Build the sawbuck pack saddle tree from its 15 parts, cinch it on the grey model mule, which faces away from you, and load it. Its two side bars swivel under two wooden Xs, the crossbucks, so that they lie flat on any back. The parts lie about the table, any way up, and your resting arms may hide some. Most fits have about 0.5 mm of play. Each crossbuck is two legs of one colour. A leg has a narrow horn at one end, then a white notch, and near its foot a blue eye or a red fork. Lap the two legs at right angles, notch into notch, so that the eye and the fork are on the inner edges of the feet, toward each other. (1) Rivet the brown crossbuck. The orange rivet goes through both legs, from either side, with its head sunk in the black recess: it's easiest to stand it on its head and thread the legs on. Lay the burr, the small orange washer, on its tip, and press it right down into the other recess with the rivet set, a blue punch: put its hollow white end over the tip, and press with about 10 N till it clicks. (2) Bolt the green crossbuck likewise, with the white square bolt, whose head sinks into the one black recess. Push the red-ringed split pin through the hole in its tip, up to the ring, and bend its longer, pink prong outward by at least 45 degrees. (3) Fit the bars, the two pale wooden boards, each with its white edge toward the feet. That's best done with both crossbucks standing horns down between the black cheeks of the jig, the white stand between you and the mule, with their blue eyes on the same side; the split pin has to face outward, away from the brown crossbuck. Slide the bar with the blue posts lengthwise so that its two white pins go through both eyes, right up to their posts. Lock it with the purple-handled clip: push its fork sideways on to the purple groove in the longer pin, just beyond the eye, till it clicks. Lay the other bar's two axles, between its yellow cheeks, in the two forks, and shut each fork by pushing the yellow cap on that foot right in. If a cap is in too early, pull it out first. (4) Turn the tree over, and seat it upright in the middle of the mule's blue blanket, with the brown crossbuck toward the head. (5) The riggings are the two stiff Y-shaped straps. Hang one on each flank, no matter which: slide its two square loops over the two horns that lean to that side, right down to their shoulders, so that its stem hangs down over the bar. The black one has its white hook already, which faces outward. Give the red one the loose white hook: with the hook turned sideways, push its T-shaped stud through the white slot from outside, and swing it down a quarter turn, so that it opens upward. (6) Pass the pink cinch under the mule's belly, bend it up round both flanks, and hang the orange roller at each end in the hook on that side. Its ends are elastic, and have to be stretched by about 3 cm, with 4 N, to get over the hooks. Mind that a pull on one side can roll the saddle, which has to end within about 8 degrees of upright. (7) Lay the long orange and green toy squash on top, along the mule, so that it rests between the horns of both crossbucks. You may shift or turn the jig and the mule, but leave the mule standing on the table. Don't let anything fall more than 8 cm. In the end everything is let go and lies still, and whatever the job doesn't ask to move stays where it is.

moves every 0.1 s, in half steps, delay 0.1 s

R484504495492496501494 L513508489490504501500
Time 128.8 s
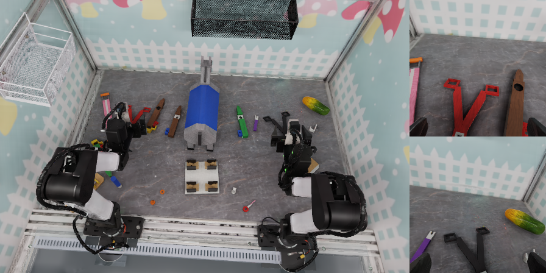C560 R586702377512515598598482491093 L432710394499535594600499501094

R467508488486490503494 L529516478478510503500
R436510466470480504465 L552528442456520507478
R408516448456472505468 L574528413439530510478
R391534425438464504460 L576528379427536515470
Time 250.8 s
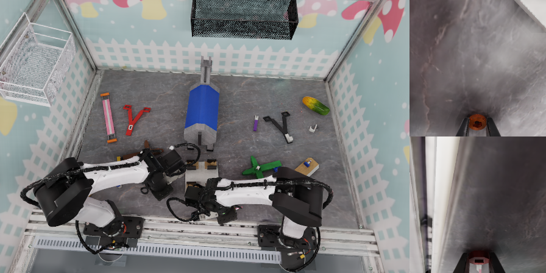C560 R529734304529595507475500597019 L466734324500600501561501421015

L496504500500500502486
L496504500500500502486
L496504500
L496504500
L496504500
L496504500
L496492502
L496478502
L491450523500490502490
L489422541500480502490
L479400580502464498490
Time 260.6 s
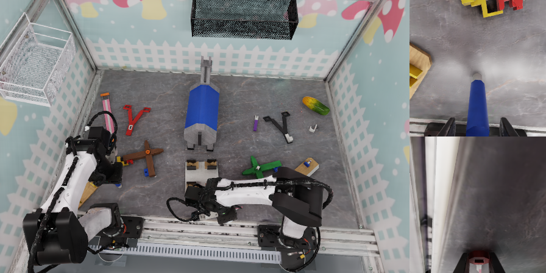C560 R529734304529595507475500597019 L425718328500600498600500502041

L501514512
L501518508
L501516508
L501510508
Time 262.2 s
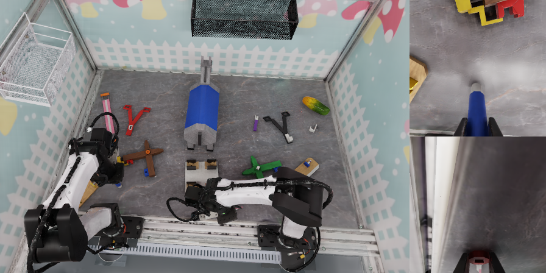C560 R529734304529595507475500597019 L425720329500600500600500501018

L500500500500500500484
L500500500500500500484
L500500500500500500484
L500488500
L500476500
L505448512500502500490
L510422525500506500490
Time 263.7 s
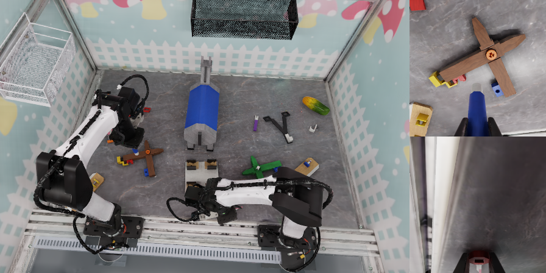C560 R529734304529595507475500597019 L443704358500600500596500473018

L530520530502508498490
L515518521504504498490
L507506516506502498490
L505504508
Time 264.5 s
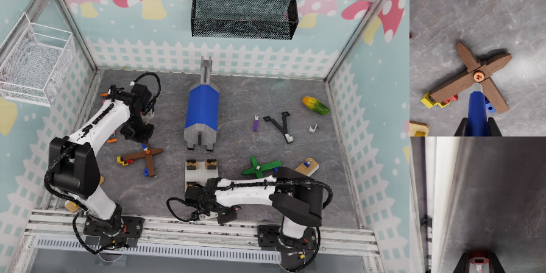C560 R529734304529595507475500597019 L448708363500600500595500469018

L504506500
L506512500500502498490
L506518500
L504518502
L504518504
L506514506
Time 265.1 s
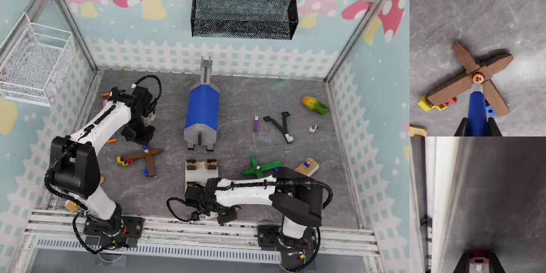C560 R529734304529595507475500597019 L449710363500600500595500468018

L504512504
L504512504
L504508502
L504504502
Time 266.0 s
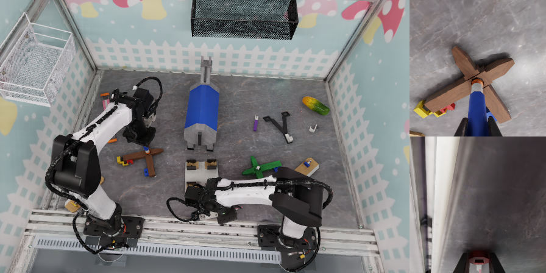C560 R529734304529595507475500597019 L449713363500600500595500468018

L498518494498500498490
L496518494496500500490
L495518490
L495524486492500503490
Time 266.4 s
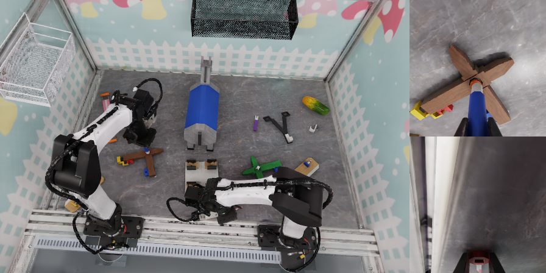C560 R529734304529595507475500597019 L449714363501600500595499468018

L493530482488500503490
L493532480488500503490
L491538479486500505490
L490542477486500505490
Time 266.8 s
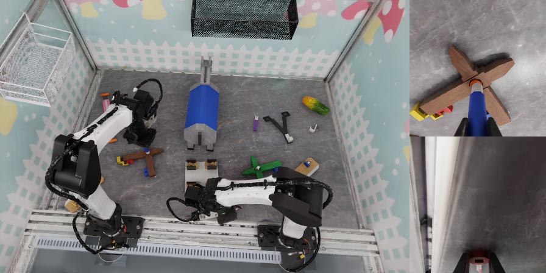C560 R529734304529595507475500597019 L449715363501600500595499468018

L490546475484500505490
L490546473484500505490
L490542473482500505490
L490546471482500505490
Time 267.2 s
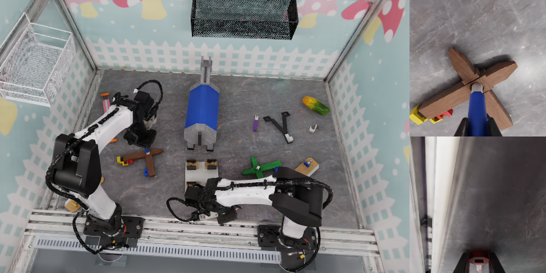C560 R529734304529595507475500597019 L449716363501600500595500468018

L490548469480500505490
L490546469480500505490
L490546469480500505490
L490548469480500505490
L490548469480500505490
L490546469480500505490
L490546469480500505490
L490546469480500505490
L490546469480500505490
L492540474484500503490
L493532478488500503490
L497512488494500500490
L500494494498500498490
L498472494
L498450494502500498490
L486436467502498498490
L474428442
L448440405502490500490
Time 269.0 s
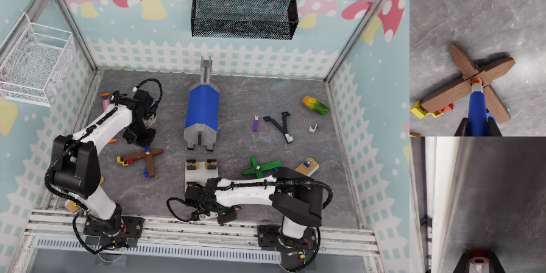C560 R529734304529595507475500597019 L449712361501600500595499468018

L428462377498484500490
L403498366494468502490
L395516375494458502490
L409534396496456502490
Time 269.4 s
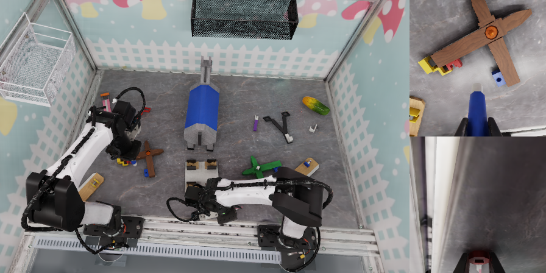C560 R529734304529595507475500597019 L438708344501600502598499478018

L424542415498460502490
L454546447498474502490
L472544474500484502490
L488532497504494502490
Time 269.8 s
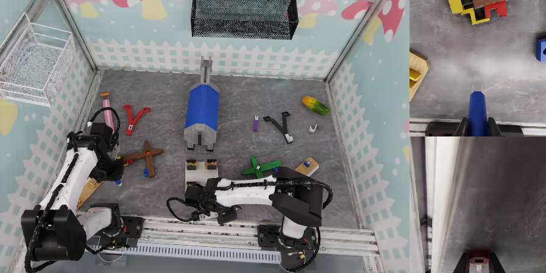C560 R529734304529595507475500597019 L426715329501600498600499499018

L493522509508498501490
L493510511508498501490
L493502511506498502490
L492496507
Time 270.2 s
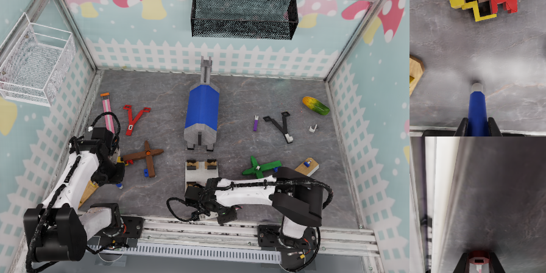C560 R529734304529595507475500597019 L426720329501600498600499500018

L494496504
L494496502
L494496502
L494496502
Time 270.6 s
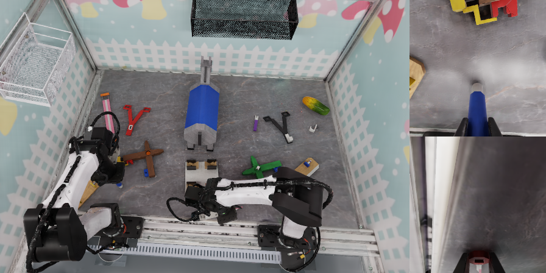C560 R529734304529595507475500597019 L426720329501600499600499501018

L496496502
L498496502
hold
hold
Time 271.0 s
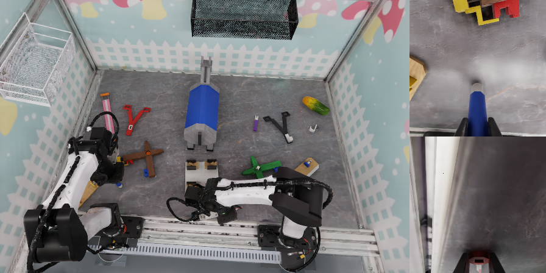C560 R529734304529595507475500597019 L425719329501600500600499501018

hold
L500502502
L500504502
L498508502502500502490
L498510500
L498510498
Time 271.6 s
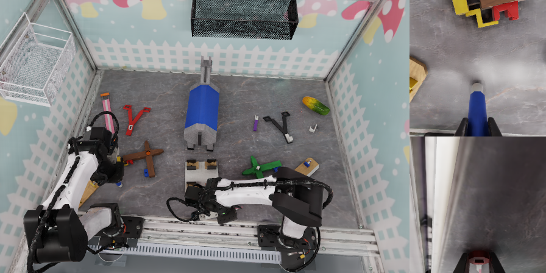C560 R529734304529595507475500597019 L425719330501600501600499501018

L500510496
L500508496
L500508496
L500508496
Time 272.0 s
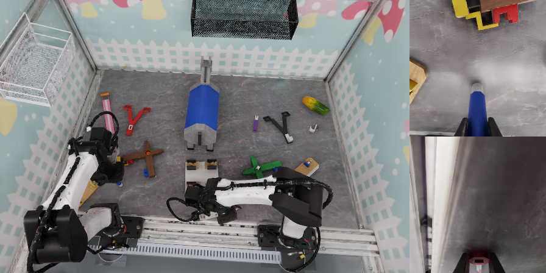C560 R529734304529595507475500597019 L425720330501600502600499501018

L500508494
L500506494
L498504498
hold
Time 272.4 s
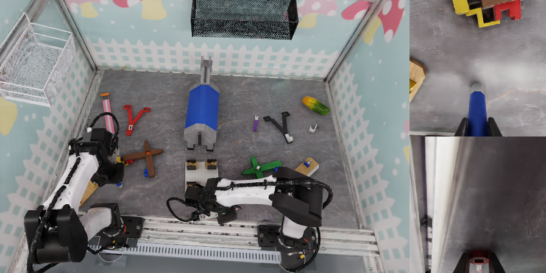C560 R529734304529595507475500597019 L425721330501600501600499501018

hold
L500502498500500500528
L500502498500500500528
L500492498500500500522
L500480500
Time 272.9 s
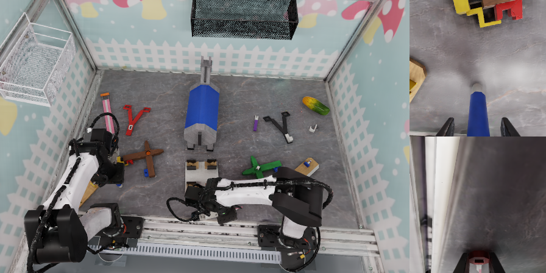C560 R529734304529595507475500597019 L425721330500600501600500501043

L500454500
L502430502
L505414520511500511500
L510412529515498521500
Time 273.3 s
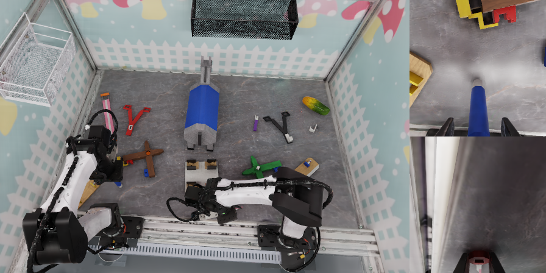C560 R529734304529595507475500597019 L425715331499600503600501501044

L530424552534490532500
L539432576555480540500
L560464588576470531500
L573486601593462518500
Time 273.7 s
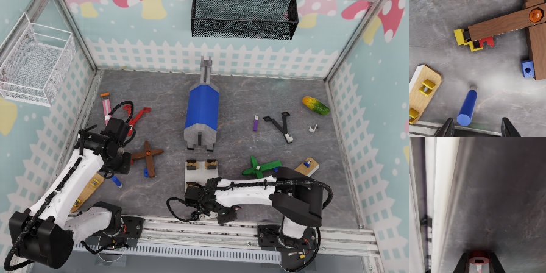C560 R529734304529595507475500597019 L432705338485597519599516496044

L584522589602460497500
L591542574603460481500
L576546559590466470500
L564536554578470465500
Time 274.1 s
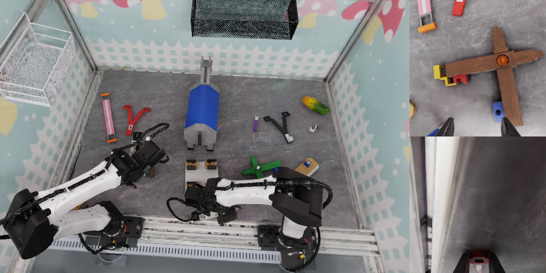C560 R529734304529595507475500597019 L446714344477581554597521509044

L539516547558474468500
L527504540540482475500
L518488533527488482500
L512484523519492489500
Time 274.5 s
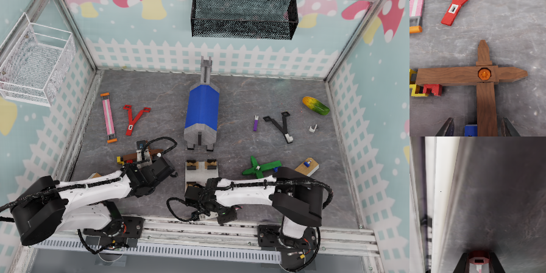C560 R529734304529595507475500597019 L451721348479569569597507521044

L507486516514494493500
L503490512510496497500
L501492508506496500500
L498494506506496502500
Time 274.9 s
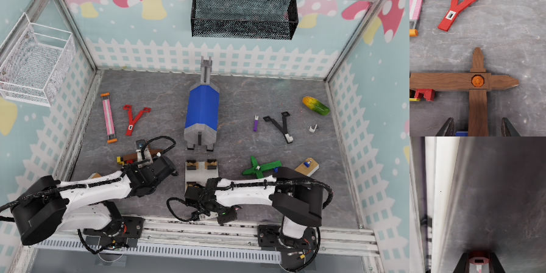C560 R529734304529595507475500597019 L452720350481567572597502523044

L498494506
L500494504
L502494504
L502496502
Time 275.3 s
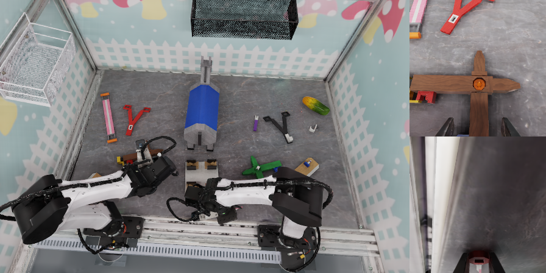C560 R529734304529595507475500597019 L451719350479565573597503525044

hold
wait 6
L503512510500502498500
L501524520
L501538520
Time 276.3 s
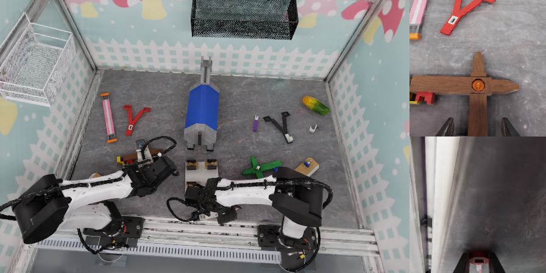C560 R529734304529595507475500597019 L452719351480564574597502525044

L497546512496504500500
L498546506496506498500
L502538504496506496500
L502532502496506496500
